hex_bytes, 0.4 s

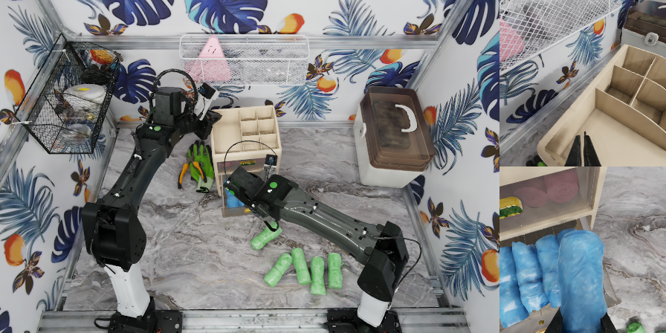R 57 746 407, 13 79 60, 98 -1 -19, 27. L -93 649 616, 64 44 63, 69 4 -72, 5. Camera 944, 1 83 56, 100 -1 0

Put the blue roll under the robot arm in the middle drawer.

82E5F58589207D969FC577FC8008027FB800803F15
